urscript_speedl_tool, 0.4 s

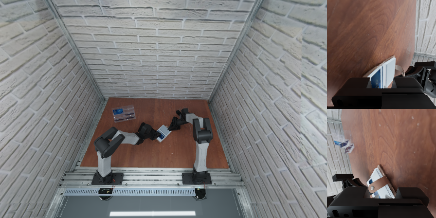R 74 898 487, -77 63 6, 63 78 -5, 18. L -7 908 443, 54 63 56, 44 -78 45, 13. Camera 935, 2 78 62, 100 -2 0

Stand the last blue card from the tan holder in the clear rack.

speedl(in_tool([0.000, 0.000, 0.000, 0.00, 0.00, 0.00]), a=5) # right
rq_move(187) # right
speedl(in_tool([-0.002, -0.002, -0.014, -0.01, 0.00, 0.00]), a=5) # left
rq_move(210) # left
